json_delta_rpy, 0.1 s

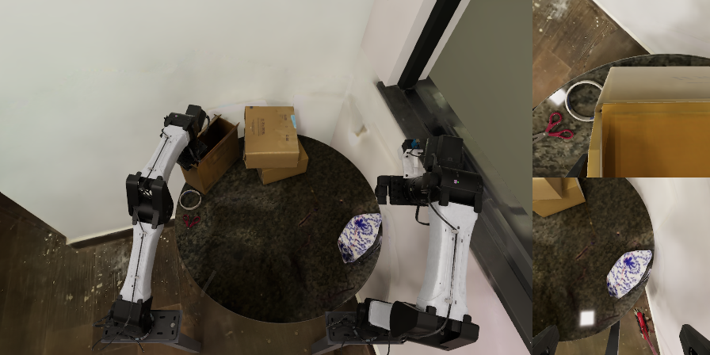R 273 -352 426, 45 2 -89, 0 -100 -2, 95. L 517 231 179, 13 14 -98, 83 -56 3, 51. Camera -116 -15 1114, 53 -2 -85, 0 -100 2

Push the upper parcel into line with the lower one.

{"left": {"position": {"x": 0.4, "y": -0.4, "z": 0.6}, "rotation": {"roll": -0.1, "pitch": 0.0, "yaw": 0.0}, "grip": 0.55}}
